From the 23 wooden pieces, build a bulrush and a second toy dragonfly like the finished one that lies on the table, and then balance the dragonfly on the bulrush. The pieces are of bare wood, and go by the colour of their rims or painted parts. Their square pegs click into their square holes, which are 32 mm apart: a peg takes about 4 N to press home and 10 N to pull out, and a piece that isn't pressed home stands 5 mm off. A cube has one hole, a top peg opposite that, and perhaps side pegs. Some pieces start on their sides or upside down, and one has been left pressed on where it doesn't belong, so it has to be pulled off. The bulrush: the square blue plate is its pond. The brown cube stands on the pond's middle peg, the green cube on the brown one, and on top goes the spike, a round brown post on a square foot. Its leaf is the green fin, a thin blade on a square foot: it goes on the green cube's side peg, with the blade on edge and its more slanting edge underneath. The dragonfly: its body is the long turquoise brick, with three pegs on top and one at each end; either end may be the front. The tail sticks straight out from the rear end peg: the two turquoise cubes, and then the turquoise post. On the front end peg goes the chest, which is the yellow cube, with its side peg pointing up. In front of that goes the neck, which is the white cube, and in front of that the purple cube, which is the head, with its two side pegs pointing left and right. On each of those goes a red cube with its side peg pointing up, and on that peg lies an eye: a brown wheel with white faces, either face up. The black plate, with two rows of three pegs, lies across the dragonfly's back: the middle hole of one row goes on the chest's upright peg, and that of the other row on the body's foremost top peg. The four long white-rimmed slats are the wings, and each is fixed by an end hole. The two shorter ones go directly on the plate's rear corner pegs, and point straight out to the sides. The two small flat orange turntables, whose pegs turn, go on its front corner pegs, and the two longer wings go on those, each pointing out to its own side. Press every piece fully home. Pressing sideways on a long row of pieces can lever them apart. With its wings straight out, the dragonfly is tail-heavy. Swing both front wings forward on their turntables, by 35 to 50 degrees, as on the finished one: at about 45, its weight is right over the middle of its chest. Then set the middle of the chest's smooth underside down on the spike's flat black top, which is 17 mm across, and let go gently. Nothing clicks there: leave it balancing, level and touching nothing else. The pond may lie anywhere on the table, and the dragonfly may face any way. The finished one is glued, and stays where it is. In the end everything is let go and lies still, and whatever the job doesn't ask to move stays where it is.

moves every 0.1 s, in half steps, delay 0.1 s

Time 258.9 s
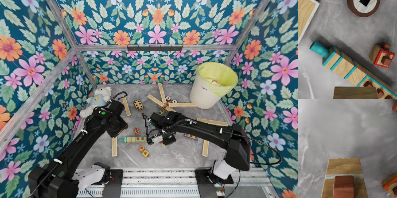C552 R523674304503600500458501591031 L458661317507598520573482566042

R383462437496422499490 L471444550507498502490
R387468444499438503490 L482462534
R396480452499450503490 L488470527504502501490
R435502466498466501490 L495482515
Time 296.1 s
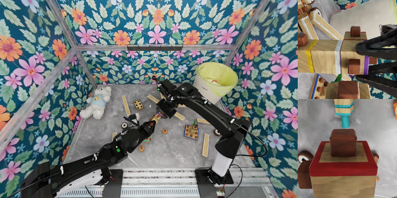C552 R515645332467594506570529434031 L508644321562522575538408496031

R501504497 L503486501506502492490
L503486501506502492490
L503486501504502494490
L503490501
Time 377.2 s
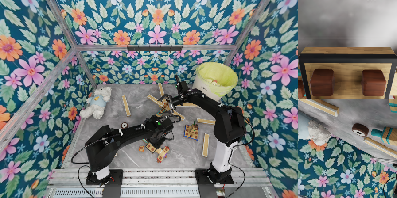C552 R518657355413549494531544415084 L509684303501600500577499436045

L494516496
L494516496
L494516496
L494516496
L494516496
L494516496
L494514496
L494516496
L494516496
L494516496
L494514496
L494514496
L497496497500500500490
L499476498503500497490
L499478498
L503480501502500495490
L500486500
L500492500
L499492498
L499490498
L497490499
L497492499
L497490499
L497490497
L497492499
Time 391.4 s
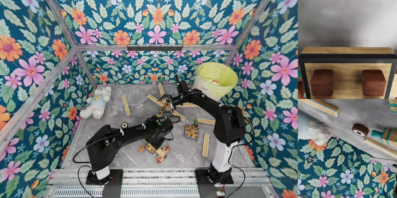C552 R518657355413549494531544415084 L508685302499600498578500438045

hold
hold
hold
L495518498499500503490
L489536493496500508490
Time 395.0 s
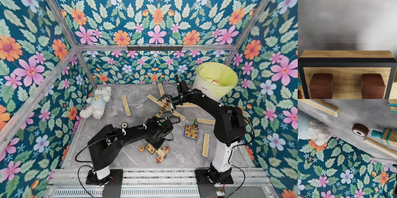C552 R518657355413549494531544415084 L508687303499600498578500437049

R547492484497494492474 L492500494498500505510
R571498473502492474486 L492476496497502503506
R592506466506492458500 L494452500499504503500
R578530443517482433500 L468424511505510496500
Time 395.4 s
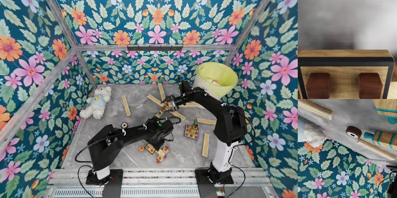C552 R524657354416554492535542416058 L508687302498600498577500437058

R560546424523472414500 L450400526512518485500
R542544420530460405500 L402400534523522475500
R530540422534452403500 L357418539531524474500
R524538430537450406500 L350444531531520481500
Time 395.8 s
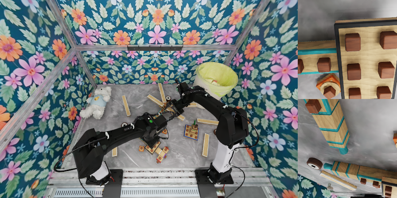C552 R531665345444582489560531426058 L497676304505600503573499432058

R523536439539448410500 L371458530533518486500
R517538441535452424500 L414466532528514490500
R512540438531454436500 L434472529523510494500
R521548452520468453500 L461474527518508496500
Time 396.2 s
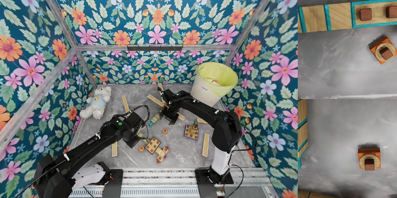C552 R527673333481598493587513452058 L475671306511598514571502430058

R525546468514480468500 L474478524513504495500
R525530491512492479500 L488480519511504496500
R523520500508496487500 L495482517509502497500
R518508504507498491500 L500482513509502495500
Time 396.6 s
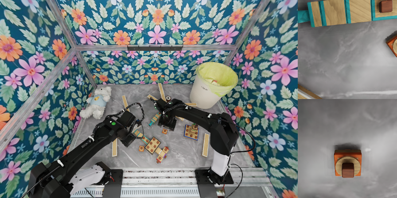C552 R529681327497600496593502463058 L470671308511598517570504429058

R515504501506498492500 L503480514509502495500
R516502498504500492500 L503480514509500495500
R514500497504500492500 L503480514509500495500
R515500495502500493500 L505480513507500495500
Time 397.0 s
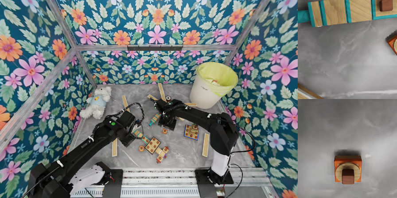C552 R529681328497600498593502464058 L470670308511598518570505428058

R515500495502500493500 L504484511505500496500
R513498495 L505486509
R508494497 L505490507
R505492496 L503494503
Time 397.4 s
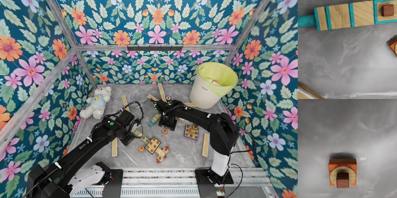C552 R530682328500600498593500464058 L470669309512597520570506429058

R502492495
R502492495
R501494496
hold
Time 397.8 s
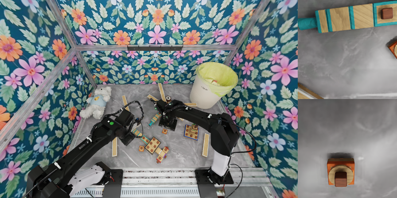C552 R531681328500600499593499464058 L470668309513597521570506429058

hold
hold
hold
R485518501498500507500
R473534501498500513500
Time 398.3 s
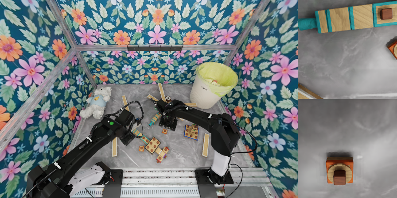C552 R531681327501600499593499464058 L470668309513597521570506429058

R472556499498500511500
R472570499497500510500
R477568502496502508500
R482566504496502506500
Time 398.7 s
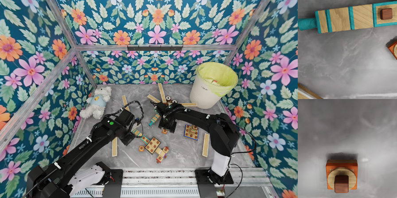C552 R530687326498600498594501465058 L470668309513597521570506429058

R488558502
R491550503496502501500
R493542505
R496536506497502499500
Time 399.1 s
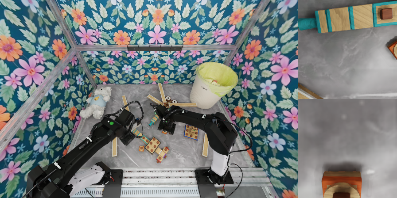C552 R529692326497600497594502465058 L470668309513597520570506429058

R498532505
R497528503
R497526503
R499526503
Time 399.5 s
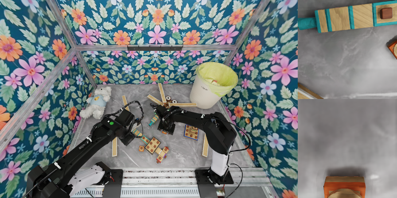C552 R529693326497600498594502465058 L470668309513597520570505429058

R499526503
R499522503
R499512503
hold
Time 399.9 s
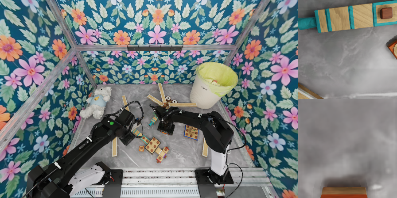C552 R529697326498600496594500465058 L470668309513597520570505429058

hold
hold
hold
R500498500500502500460 L491500510500506500500
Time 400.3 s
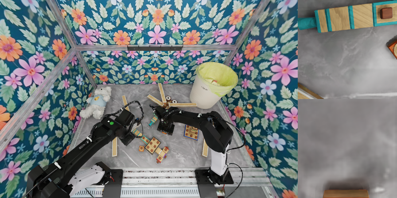C552 R529697326498600497593501464058 L470668309513597520570505429058

R500498500500502500460 L484500520502512499500
R500498500500500500461 L462500543502512499500
R500498500500500500471 L450500558502512499500
R503498497499500498471 L443498567502508499500
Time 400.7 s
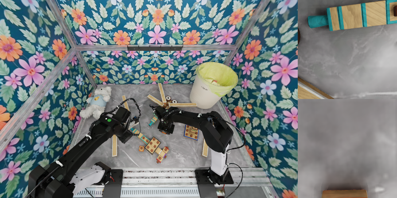C552 R529697326498600497593501464030 L465668313513597519570505429058

R506498494497500499471 L443498567504508499500
R509480490496504495490 L457498553504508499500
R512460487494508494490 L466498543506506498500
R500432468495524493490 L483498529503508497500
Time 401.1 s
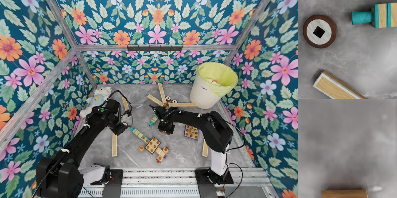C552 R529697325499600495593499463030 L455669323511598519572505430058

R483406457502538495490 L490498520503506497500
R460394427508546497490 L498498513503506497500
R442390408510550499490 L505498507503504497500
R442406406510540499490 L506498504
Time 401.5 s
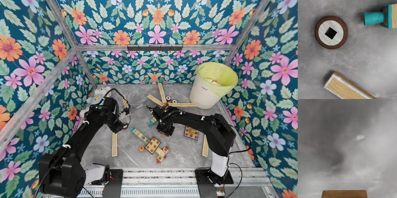C552 R525687318501600494586496449030 L452668326512597519571505430058

R448426417508532499490 L506498504
R470464445508522499490 L506498504
R483490470506516500490 L504498505
R499498490506510500490 L504500505
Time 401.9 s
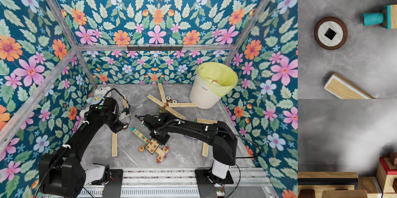C552 R516680304500600496580497440030 L452668326513597519570505429058

R506504498506506500490 L503500503
R506500500506502500490
R504494501506500500490
R501490502507500502490
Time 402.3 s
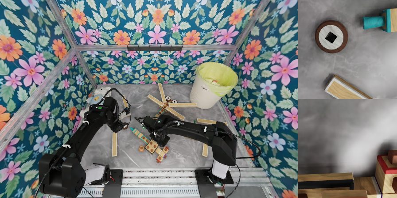C552 R516682303501600496577496437030 L453668327514597520570505429058

R501488502506500500490
R503488501506500500490
R503488501506498500490
R502488499
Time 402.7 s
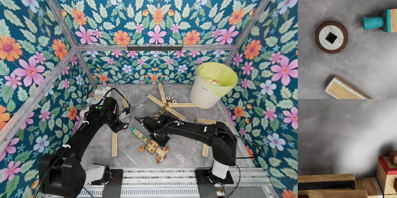C552 R516682304501600497577497436030 L453668327514597520570505429058

R502488499
R502492499
R502496499
hold
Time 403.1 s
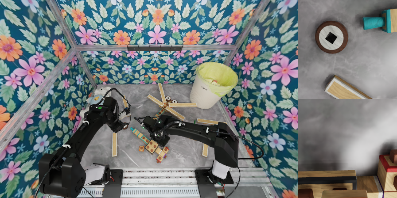C552 R516680304500600499577499437030 L453668327514597520570505429058

R504502499
R503502497
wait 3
R491502499499500504490
R480504498501500508490
R478506497501500508490
R476504498501500510490
R480504498501500508490
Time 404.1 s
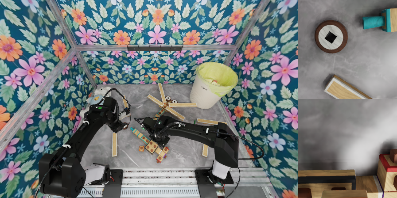C552 R515681303500600500578500437030 L453668326514597520570505429058

R485504501500500506490
R487500500500502506490
R487500500500502506490
R487500500
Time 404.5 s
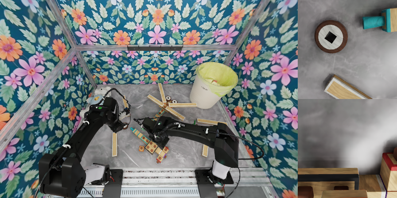C552 R515681303499600500578501437030 L453668326514597520570505429058

R490500501
R492498501
R496500499
hold
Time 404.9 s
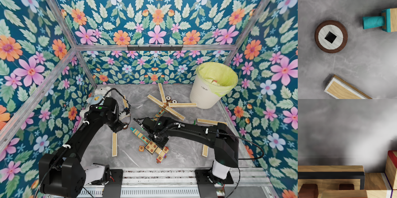C552 R513681303497600500578502437030 L453668326514597520570505429058

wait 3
R503500501
hold
R503500503
R503500503
R503500503
R503500503
R501500504
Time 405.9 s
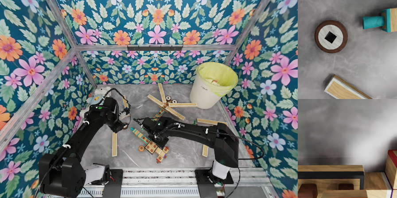C552 R513682303497600500577502437030 L453668326514597520570505429058

R501500504
R501500504
hold
R503506501499500498490
R504514499499500496490
R504516499
R504518499496500495490
R502516499
R500514500
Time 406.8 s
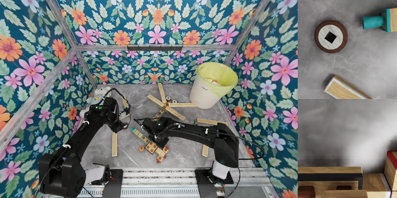C552 R514682303497600500577502437030 L453668326514597520570505429058

R500514500
R500514500
R500514500
R500514500
R500514500
R500512500
R500512500
R499512498
R499510498
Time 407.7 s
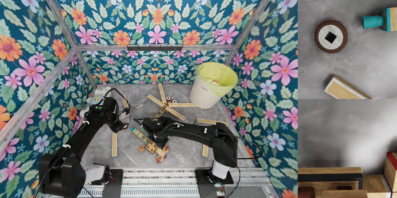C552 R514683303498600499577501436030 L453668326514597520570505429058

R499510498
R502510499
R502510499
R501510497
R501510497
R501510497
R500492500501500502490
R498472501504500505490
R497474503504500505490
R495476504504500505490
R497482503504500505490
R499486503
R499486503
R499486503
R499486503
R499486503
R501486502
R501488502
R501488502
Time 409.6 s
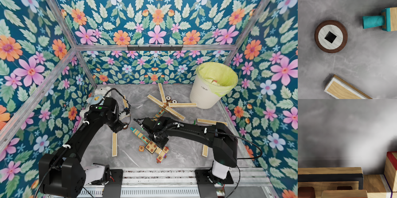C552 R514683303498600499577501436030 L453668326514597520570505429058

R501488502
R501488502
R501490502
R503496501
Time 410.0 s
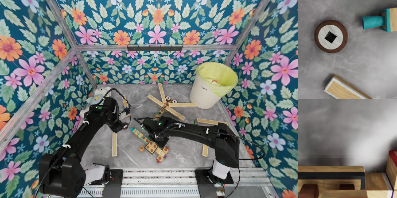C552 R513681303496600500577503436030 L453668326514597520570505429058

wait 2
R504510499498500494490
R506520498495500493490
R506522498495500491490
R506526498495500491490
R505526496495500491490
R503524497495500491490
R503522497495500493490
